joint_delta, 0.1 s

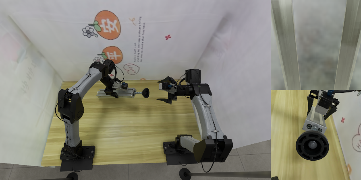R joints -2 68 67 -59 -57 -80, 257 -180 277, 30 83 -47, 93 -14 35, 92. L joints -26 119 107 -76 28 83, 331 57 140, -17 -44 -88, -94 35 1, 60. Camera -131 -25 949, 51 -3 -86, -5 -100 1

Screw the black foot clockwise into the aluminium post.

R554475439610534402500 L500500500500499500459
